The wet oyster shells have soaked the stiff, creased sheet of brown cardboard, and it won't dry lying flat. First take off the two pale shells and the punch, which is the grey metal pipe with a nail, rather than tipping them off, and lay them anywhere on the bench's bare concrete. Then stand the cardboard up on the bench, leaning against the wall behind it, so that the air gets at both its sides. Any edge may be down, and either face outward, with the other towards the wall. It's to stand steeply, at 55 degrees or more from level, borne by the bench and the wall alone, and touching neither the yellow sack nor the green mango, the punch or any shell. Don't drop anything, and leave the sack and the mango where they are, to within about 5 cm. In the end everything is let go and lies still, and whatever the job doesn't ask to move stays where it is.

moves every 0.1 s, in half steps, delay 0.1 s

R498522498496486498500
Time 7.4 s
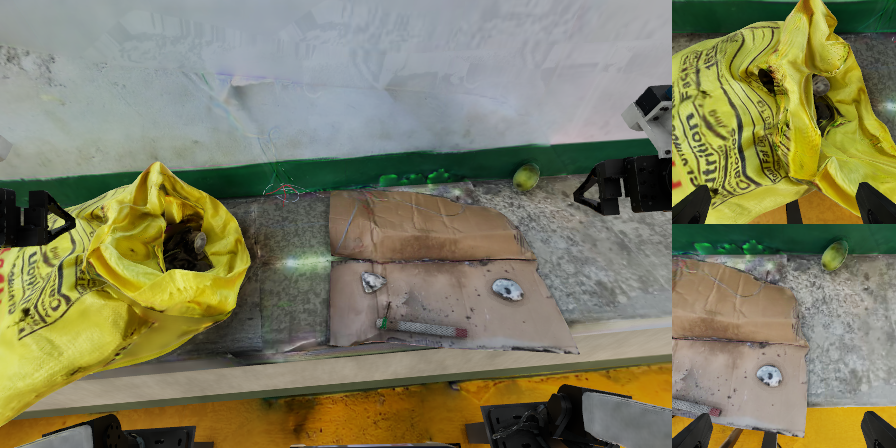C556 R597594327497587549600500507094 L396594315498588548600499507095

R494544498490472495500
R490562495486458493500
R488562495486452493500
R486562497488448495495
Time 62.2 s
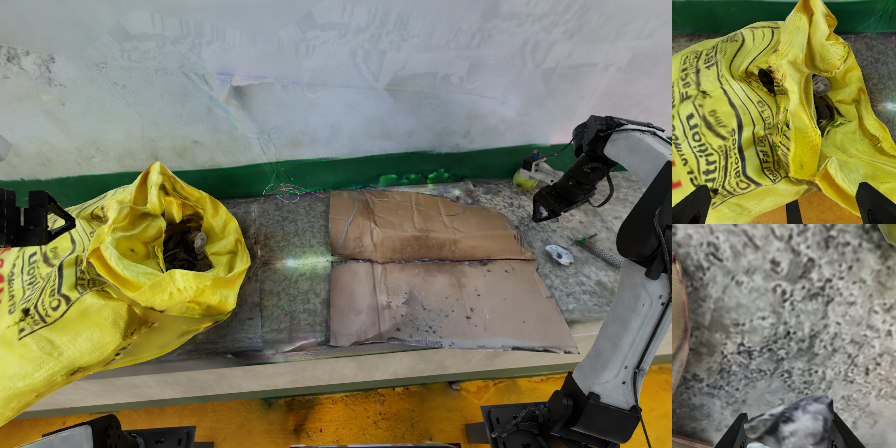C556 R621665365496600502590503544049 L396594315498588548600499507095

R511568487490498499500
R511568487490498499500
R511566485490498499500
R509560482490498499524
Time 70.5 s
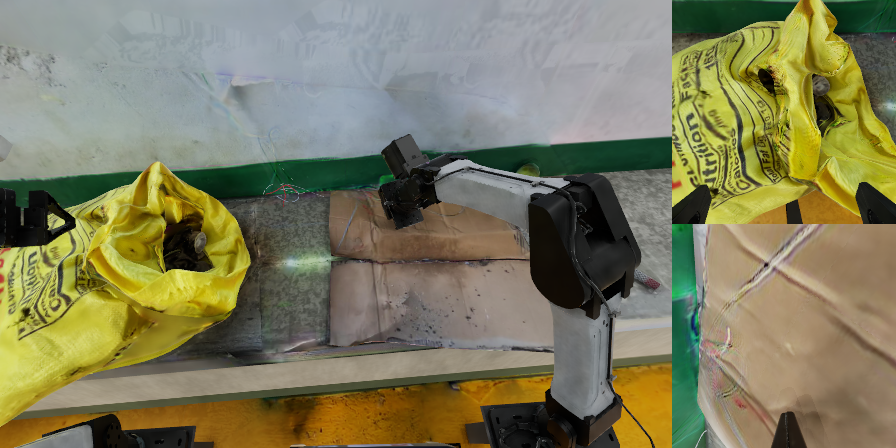C556 R529666368482593533533537413000 L396594315498588548600499507094

R482496539514508503500
R484494535514506503500
R484492533514504503500
R485496527512504503500
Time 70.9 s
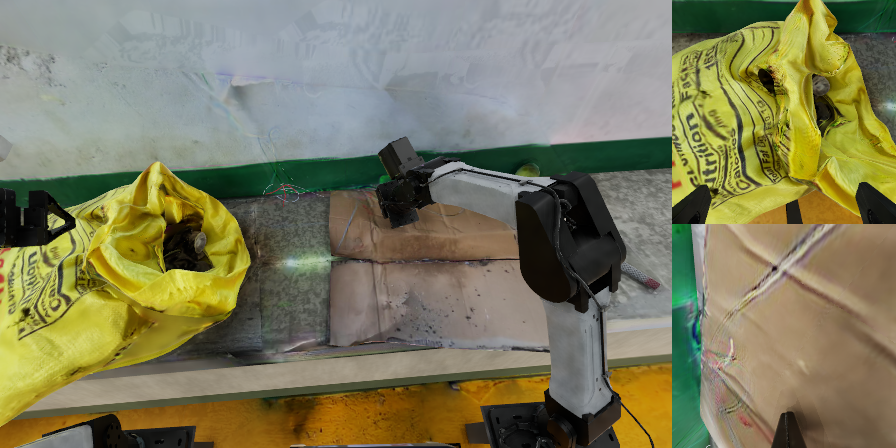C556 R528668371482592534530539413000 L396594315498588548600499507094

R487500523510504503500
R489506519508504500500
R489506517508504500500
R491506514506504500500
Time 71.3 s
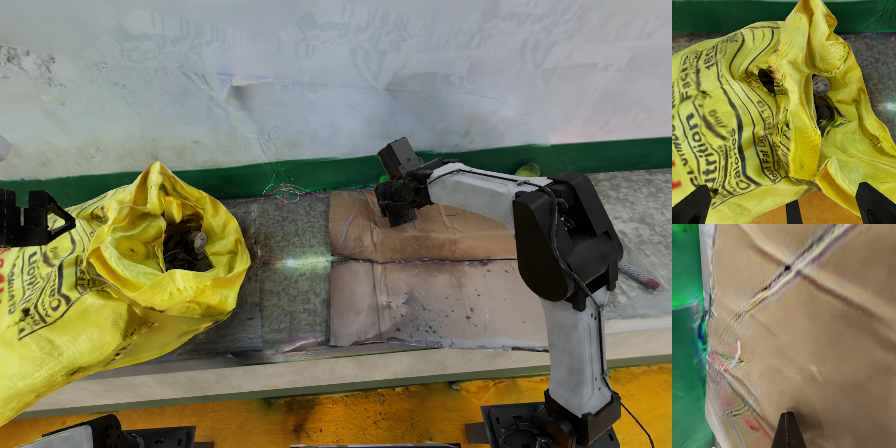C556 R528669372481591536530541414000 L396594315498588548600499507094

R491504512506504500500
R493504510
R493504510
R494504508
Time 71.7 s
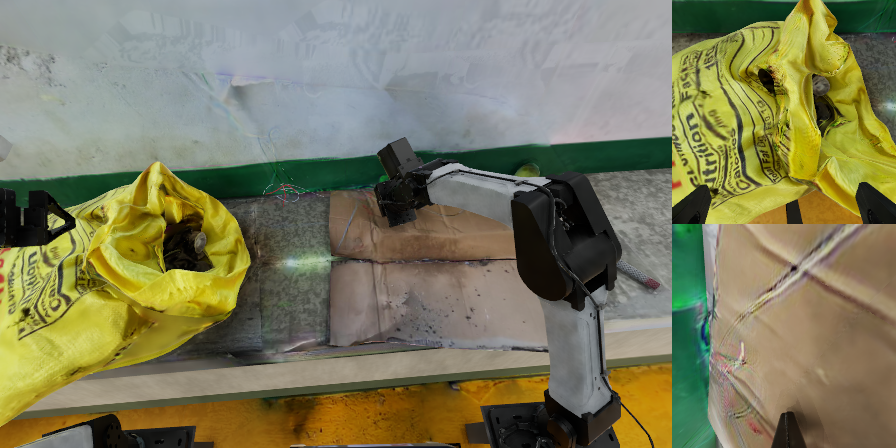C556 R527669373481591537529542414000 L396594315498588548600499507094

R494504508
R494504508
R494504508
R494504508
R494504508
R494502506
R494502504
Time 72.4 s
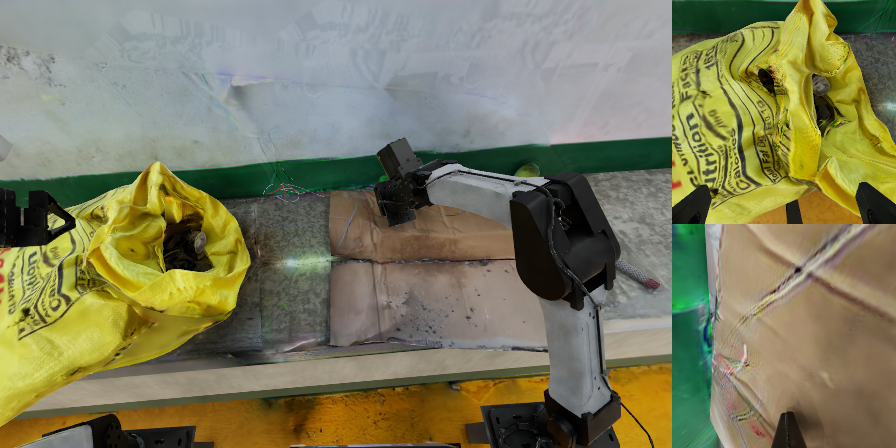C556 R527669374481590538529543414000 L396594315498588548600499507094

R496502502
R496512498
R496524496
R497524480
R498522466
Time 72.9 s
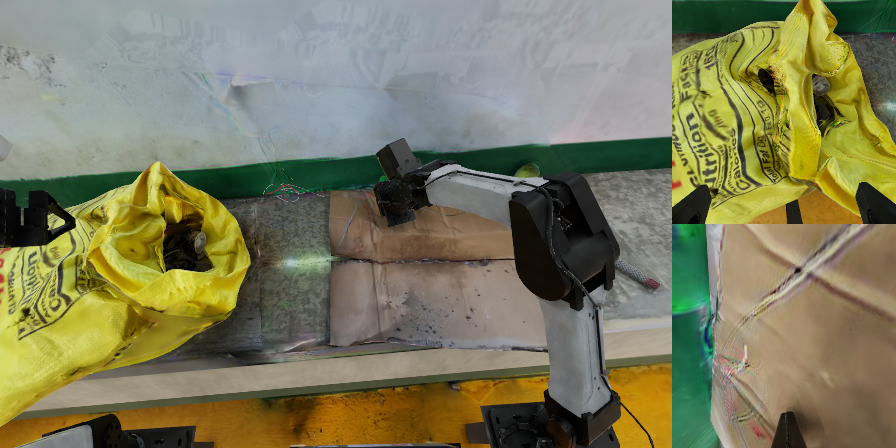C556 R527669374482590539528543414000 L396594315498588548600499507094

R500520452
R501518438494498498500
R502516426488496497500
R504514412484494497500
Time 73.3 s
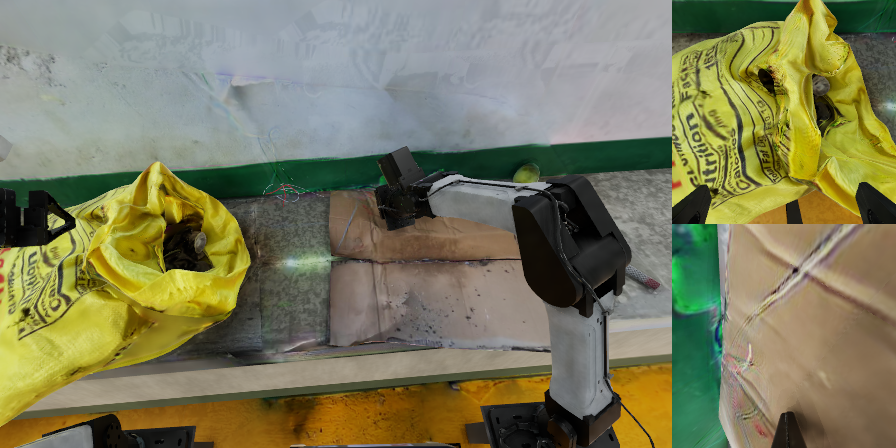C556 R527669373481586548525551418000 L396594315498588548600499507094

R505514402480494495500
R507514402478492495500
R507516408476492493500
R508520420476492495500
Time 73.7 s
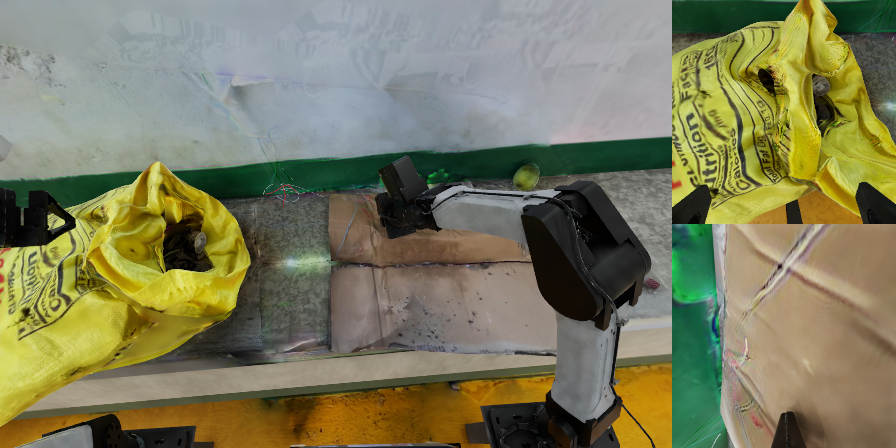C556 R527668368481584550524554419000 L396594315498588548600499507094

R508520422474494493500
R510520420474494493500
R510520416474492493500
R510520414474492493500
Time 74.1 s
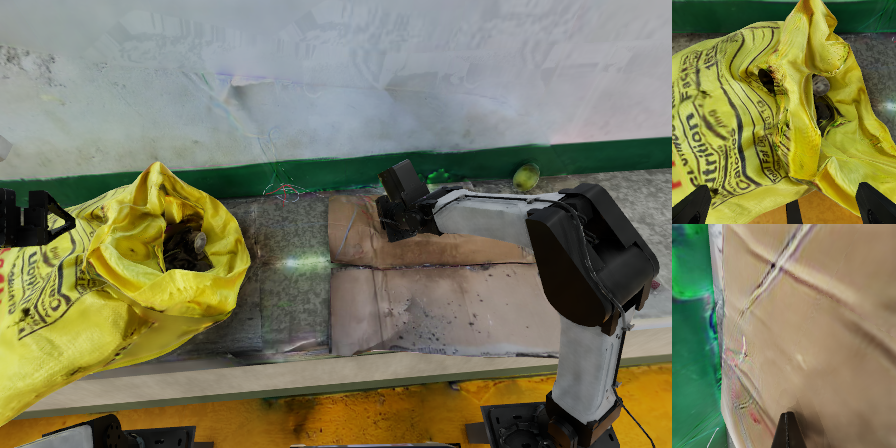C556 R527668366481584551524554419000 L396594315498588548600499507094

R510522416474492493500
R512522423474492493500
R512524427474492493500
R512524431474492493500
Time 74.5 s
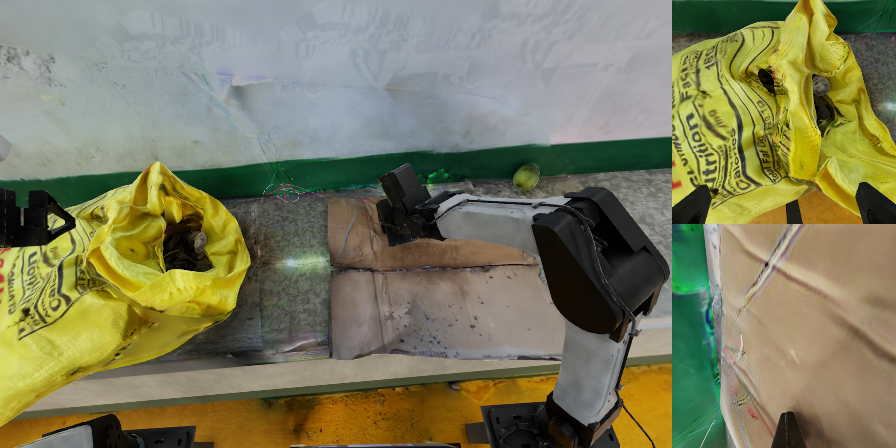C556 R527667363481584551523554419000 L396594315498588548600499507094

R511524432474492493500
R511524432474492493500
R511524432474492493500
R511524432474492493500
R511524432474492493500
R511524432474492493500
R511526436474492491500
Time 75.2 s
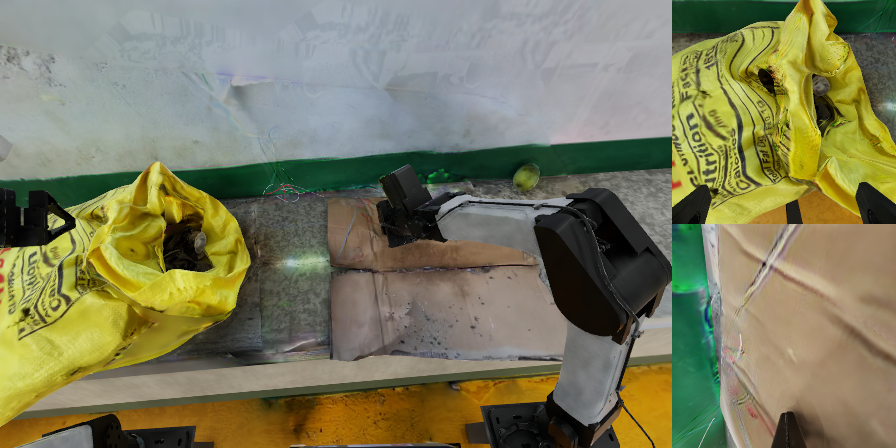C556 R527667362480584550523554419000 L396594315498588548600499507094

R511526442476492491500
R513526447476492491500
R513526449476494491500
R513526449476494491500
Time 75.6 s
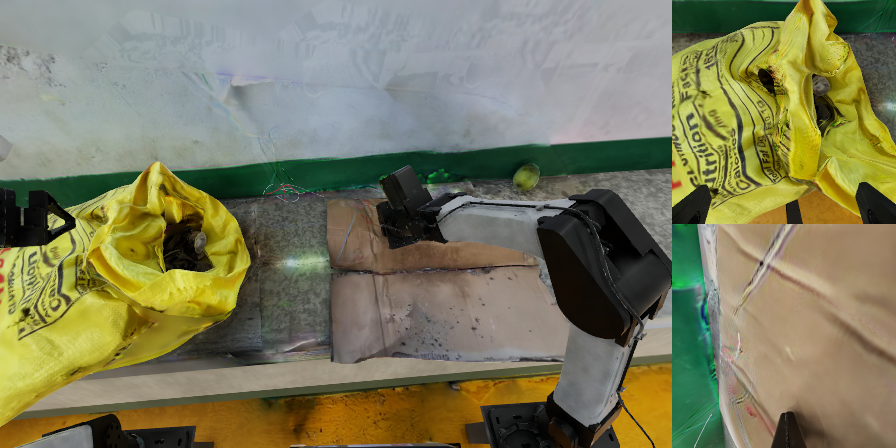C556 R527667361480584550524553419000 L396594315498588548600499507094

R512488453476494491500
R512450457478494491500
R507420448480492491506
R500392454492492494506
R491398447510488495511
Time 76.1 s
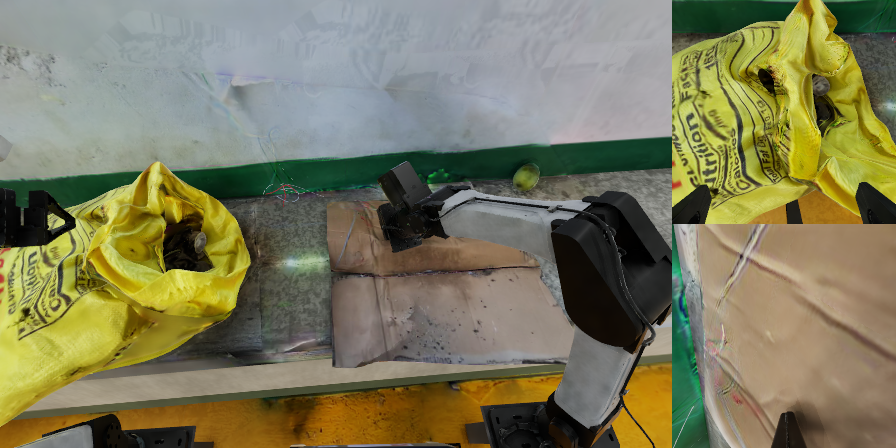C556 R528664354482590539529543414000 L396594315498588548600499507094

R481410447526484497510
R481432445534484498506
R483450447536484496511
R480450461540486498510
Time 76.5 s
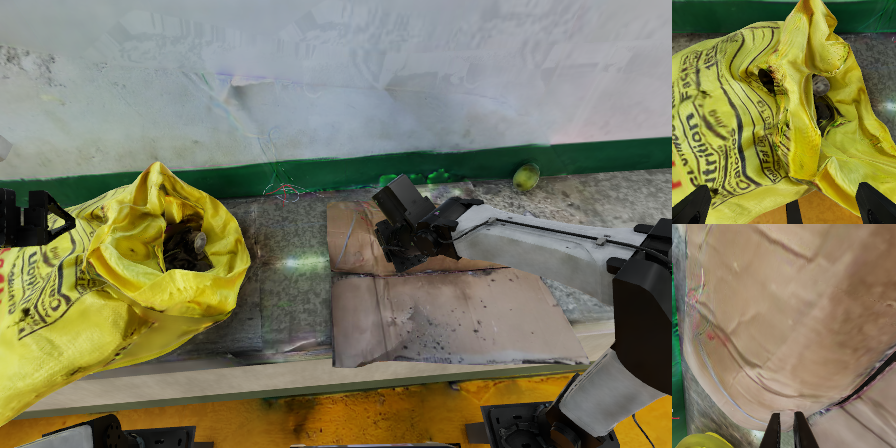C556 R525657338481591538540542419013 L396594315498588548600499507094

R476442467544488500505
R478440495542494504500
R476438495542494506510
R475442487542494506510
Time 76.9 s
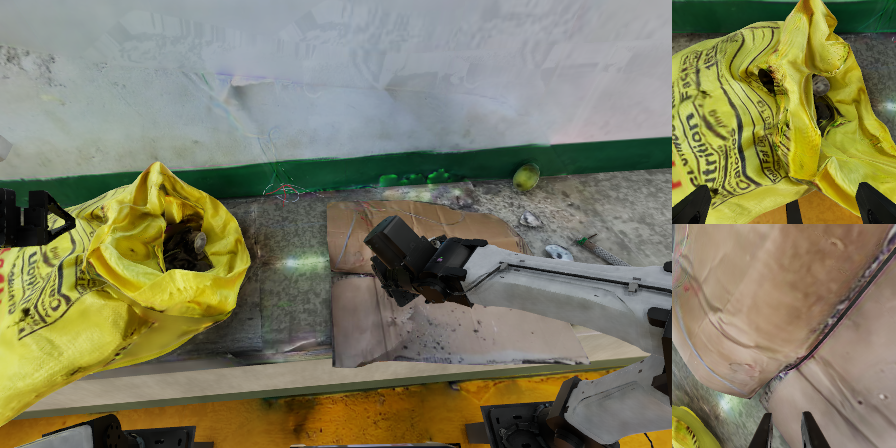C556 R522656325480587544550548428022 L396594315498588548600499507094

R476444469544492504505
R475442485538496506500
R475440487538498508510
R475440483540498510510
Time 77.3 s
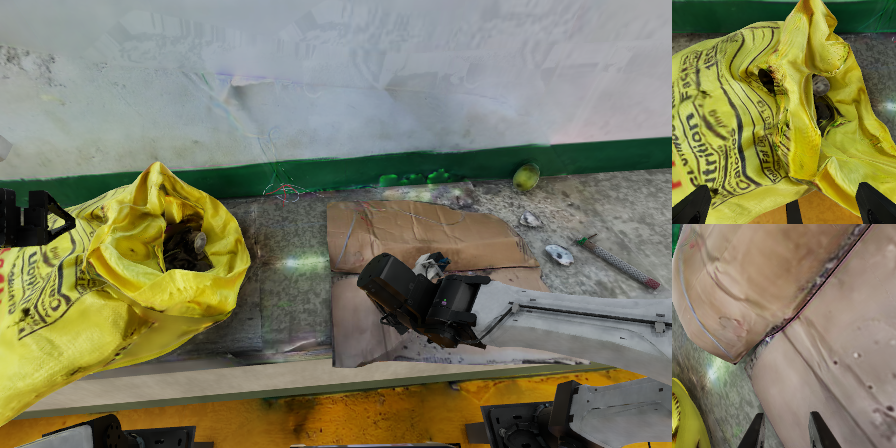C556 R519655315478583551559553439031 L396594315498588548600499507094

R474444463542496508505
R475444479534498510500
R475442485533500512510
R475442479535500512510
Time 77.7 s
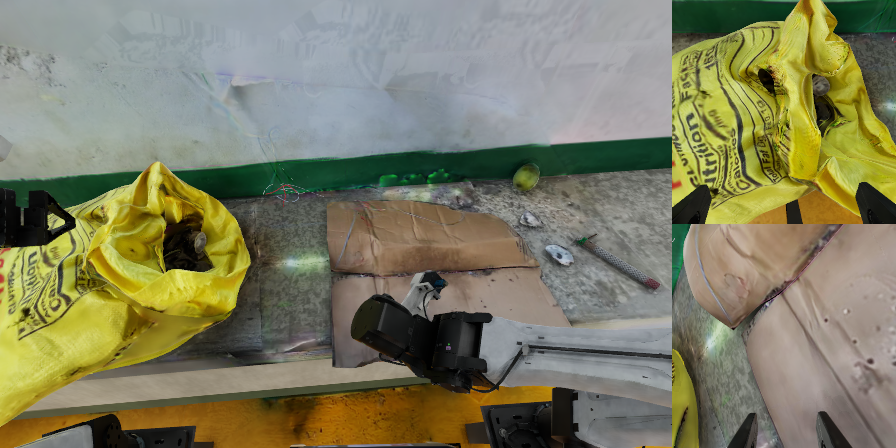C556 R517654304474578557566557451040 L396594315498588548600499507094

R472444459537496512505
R473446473531500514500
R475446477531502514510
R475444473533502514510
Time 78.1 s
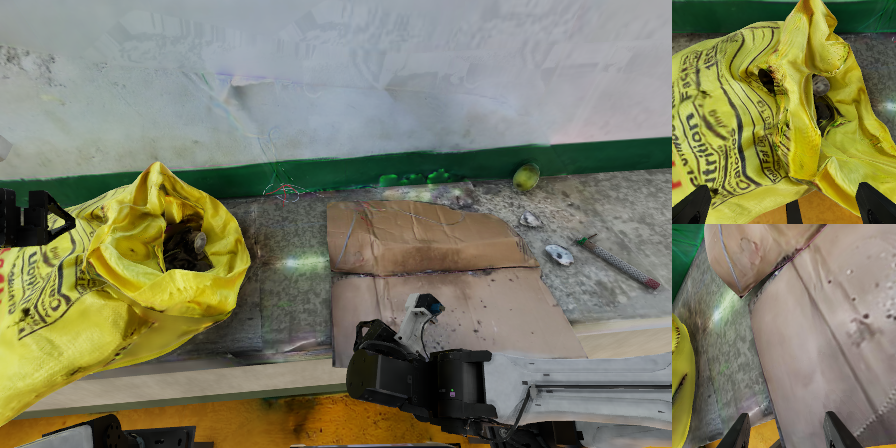C556 R514653294470572562571560464050 L396594315498588548600499507094

R472448453535496512505
R480454469529500512500
R481470475530502508509
R479482471532500506509
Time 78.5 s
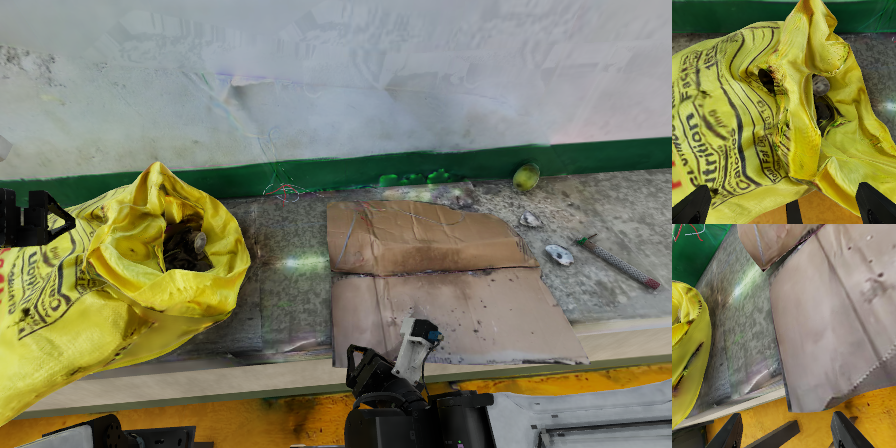C556 R510650284464565567572565476059 L396594315498588548600499507094

R478486469532498506505
R479500483524502509500
R482510507517510515500
R485518519513512517500
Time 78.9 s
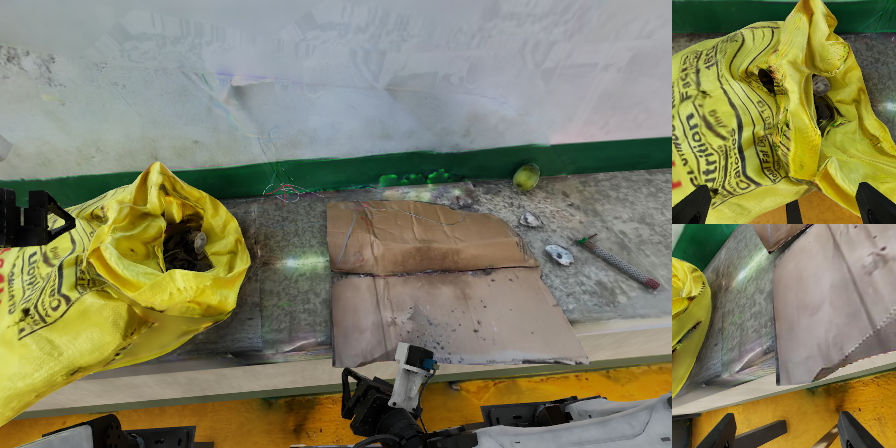C556 R509655276462560570577563487065 L396594315498588548600499507094

R483516517511510517500
R477496517509510520500
R473488517509508520500
R475488517509508520500
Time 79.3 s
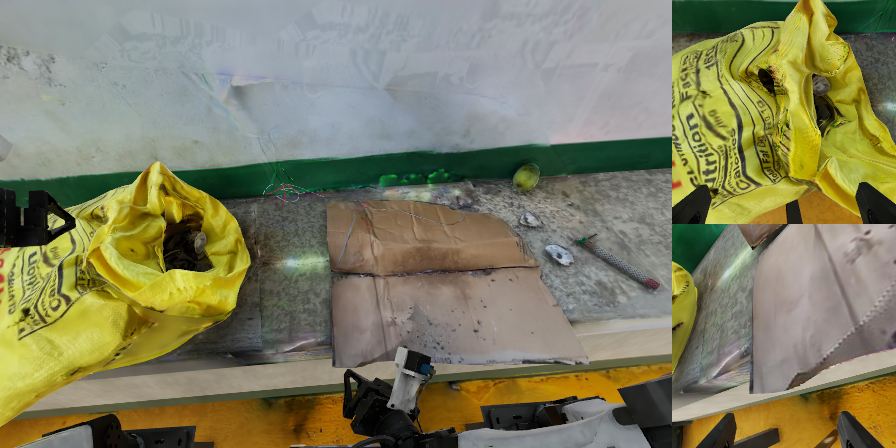C556 R510662277464560572577563487065 L396594315498588548600499507094

R481492517509508516500
R483492517509508514500
R481490517509508514500
R481488517509508514500
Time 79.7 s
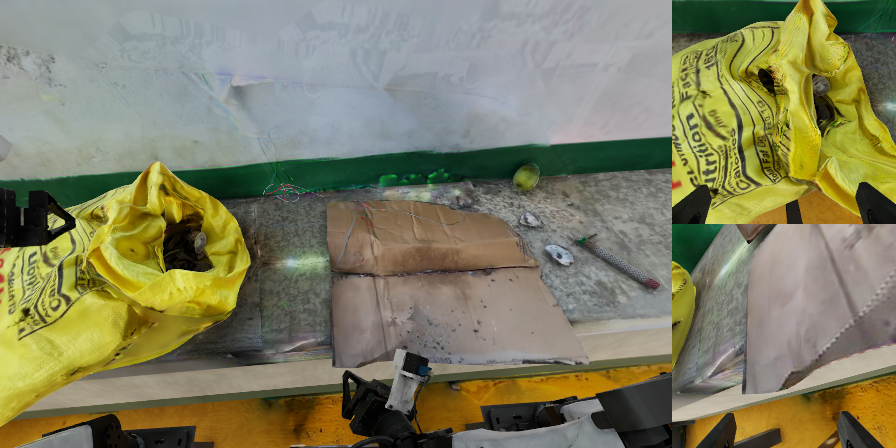C556 R509665277463559572576564487065 L396594315498588548600499507094

R483490517509508514500
R485486517509508514500
R485480517509508514500
R483476517509508514500
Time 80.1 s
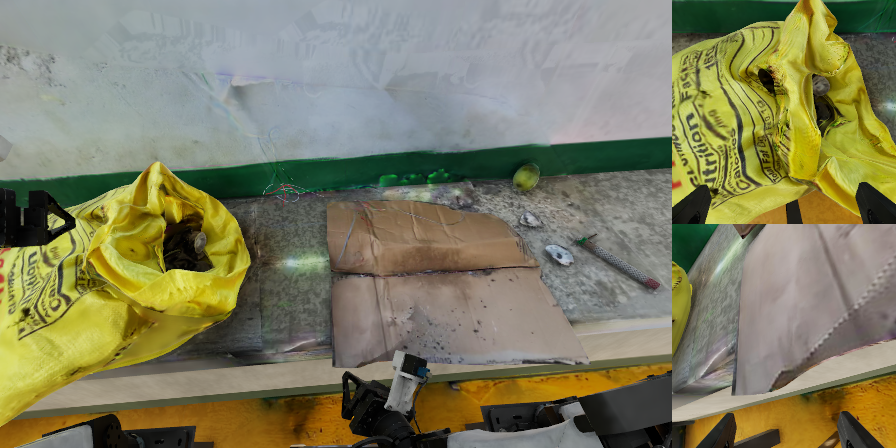C556 R509667277463559572576564487065 L396594315498588548600499507094

R483474517509508512500
R485474517509508512500
R485474517509508512500
R485474517509508512500
R485474517509508512500
R485474517509508512500
R485474517509508512500
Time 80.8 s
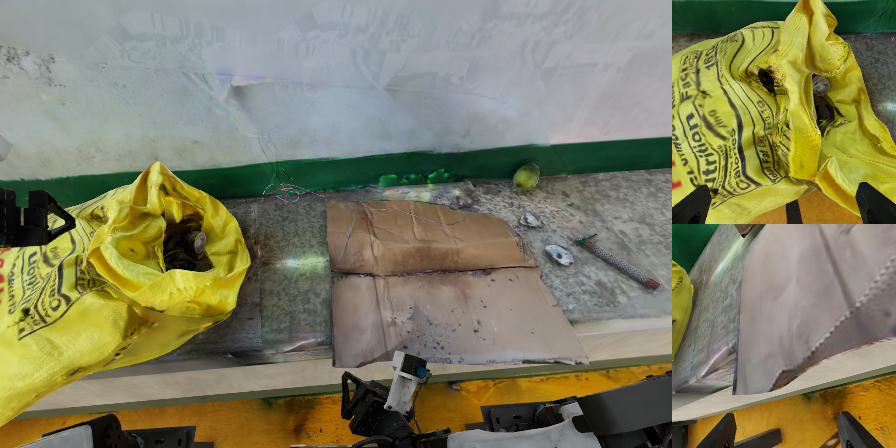C556 R509667277462558572575565487065 L396594315498588548600499507094

R487478513507506510500
R488482509506504508500
R490488505504504504500
R492490506
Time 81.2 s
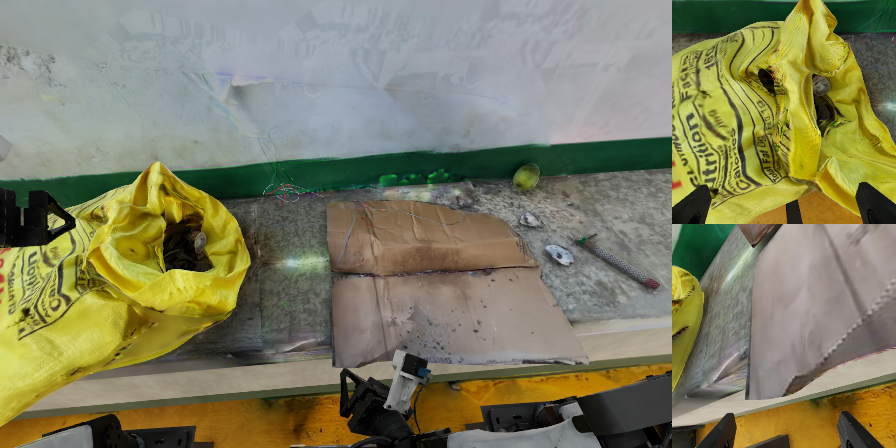C556 R508665278461555574572568488065 L396594315498588548600499507094

R492492504
R492492504
R492492504
R492492502
R492492502
R492492502
R490492501
R492492502
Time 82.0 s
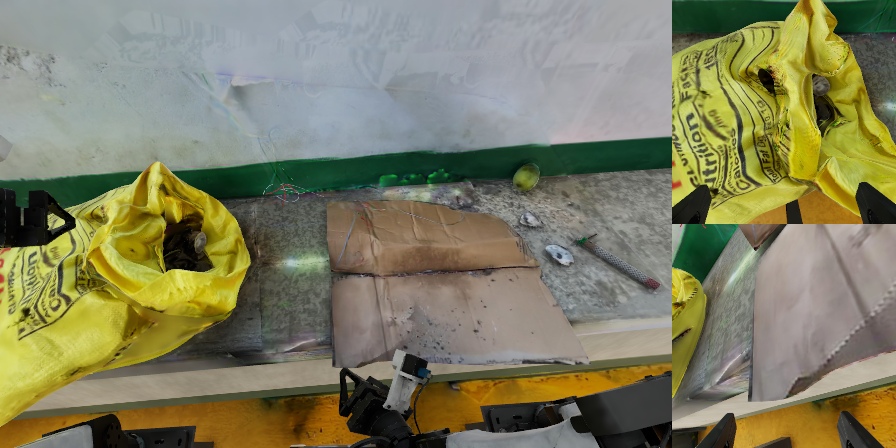C556 R508665278461554575572569487065 L396594315498588548600499507094

R494494502
R498496504
R498496504
R498498504
R496500508500502504518
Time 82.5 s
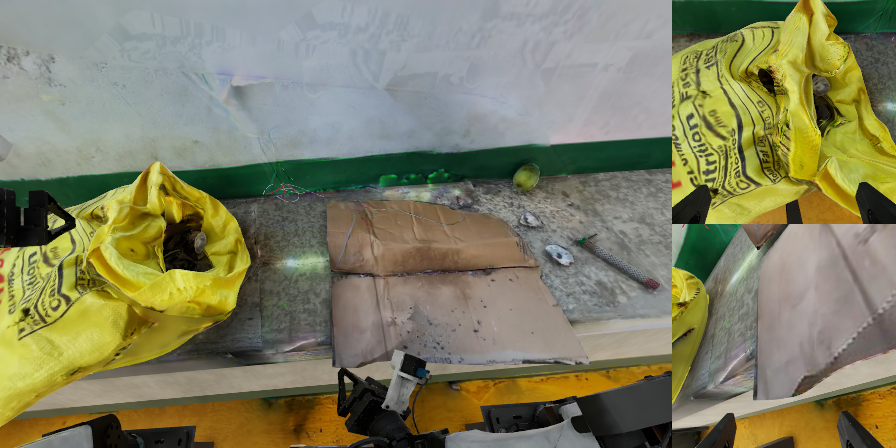C556 R507664278461554575571569487065 L396594315498588548600499507094

R493502512502504508518
R491506518501506512510
R493508520501506512500
R493508520503506514500
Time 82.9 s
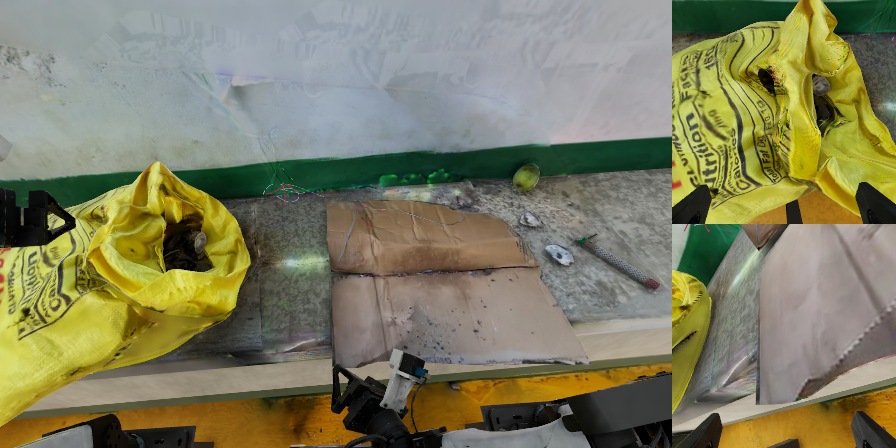C556 R506665279461552576568572486083 L396594315498588548600499507094

R493506518503506512500
R493504520503506514500
R495500522501506514500
R497500524501506514500
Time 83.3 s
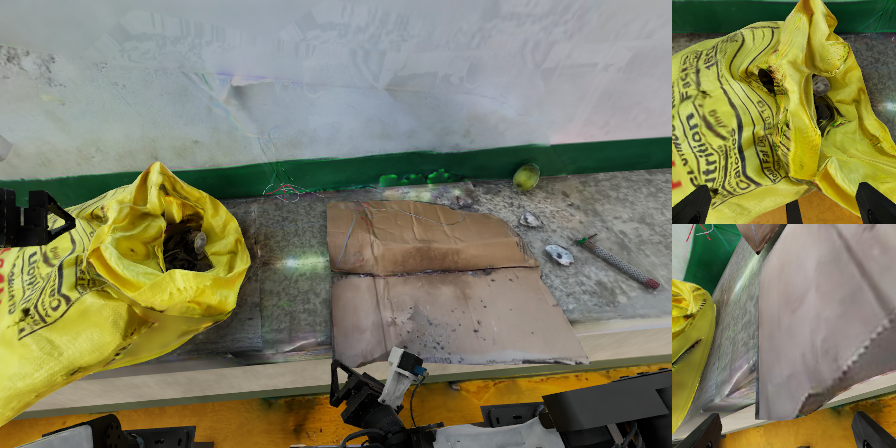C556 R505666281460549577563576485083 L396594315498588548600499507094

R495500522501506514500
R495502522501506514500
R495502520501504514500
R497500522501504514500
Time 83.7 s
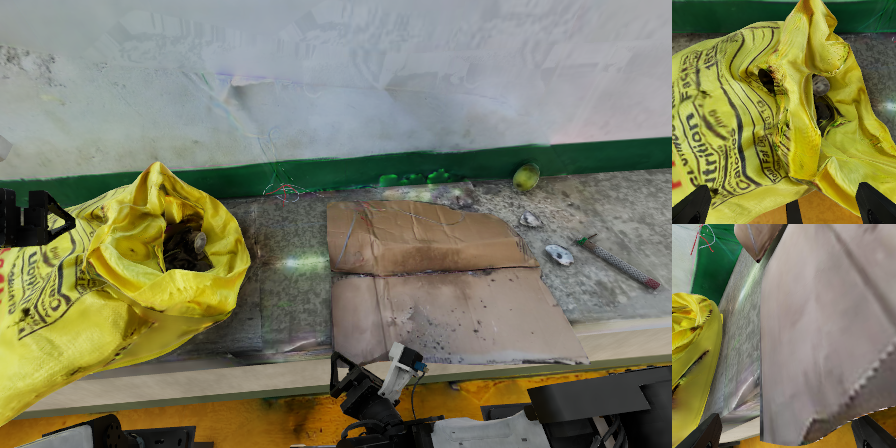C556 R504667284459546579557581482083 L396594315498588548600499507094

R495498522501504514500
R493498522501504512500
R493498522501504512500
R495498520501504512500
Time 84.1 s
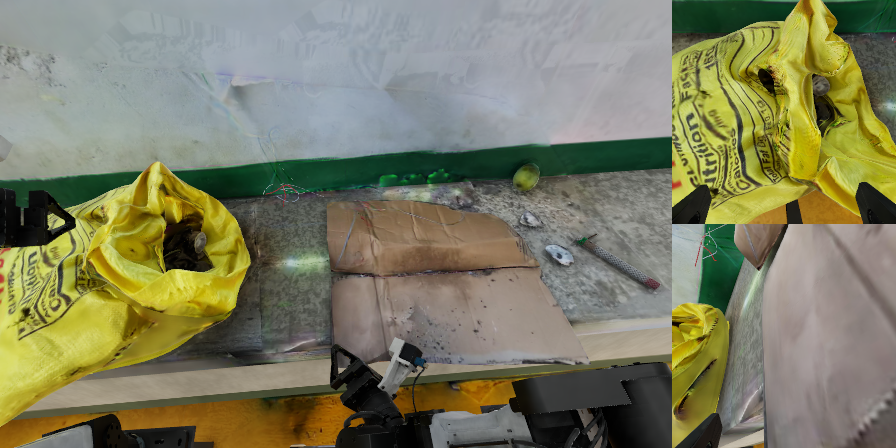C556 R503667287458543580550584481083 L396594315498588548600499507094

R497500520501504512500
R497500514502502508500
R499498510
R500498504
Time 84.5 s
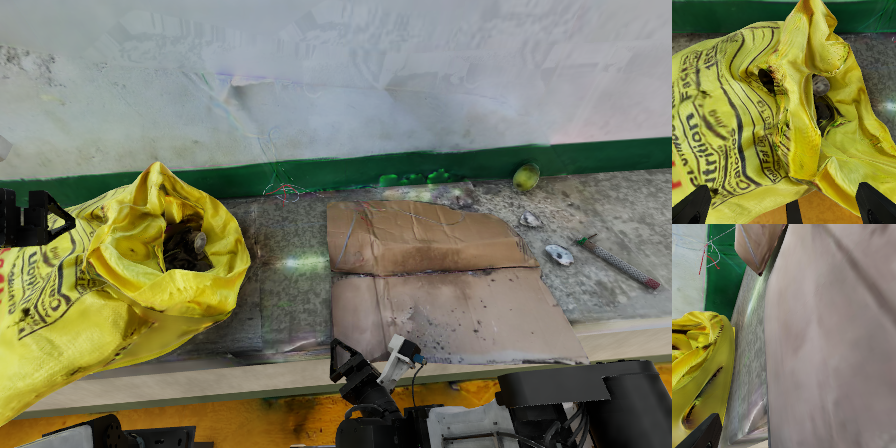C556 R502667290458541581545587480083 L396594315498588548600499507094

R502498504
R502500504
R504500504
R504500504
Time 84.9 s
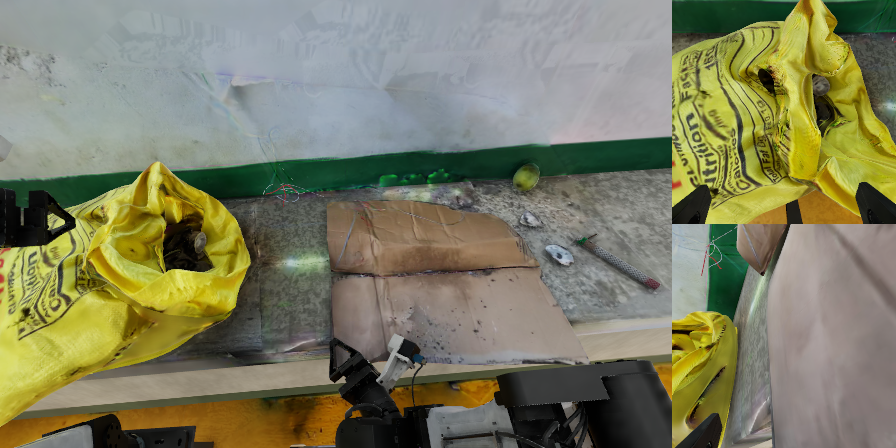C556 R502667290457540581544587480083 L396594315498588548600499507094

R504502504
R504502504
R504502504
R504502504
R504502504
R504502502
hold
R504502502
R504502502
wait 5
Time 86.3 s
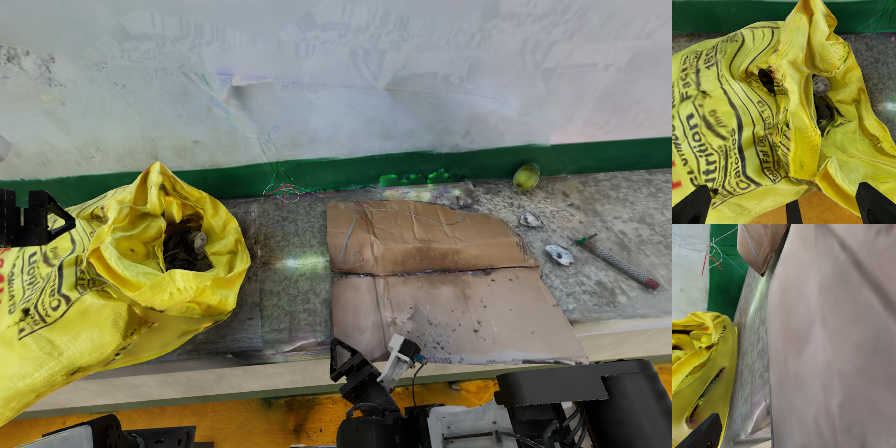C556 R502667290457540581544587480083 L396594315498588548600499507094

hold
hold
R504492498508504496483
R506482494516508495483
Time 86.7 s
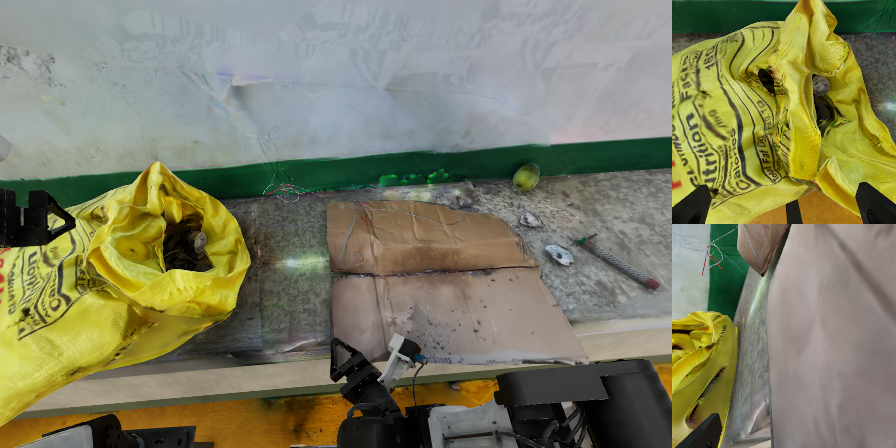C556 R502667290457540581545587480079 L396594315498588548600499507094

R510474493524512493471
R510466491528516493479
R510460493530518494473
R509456490530516494483
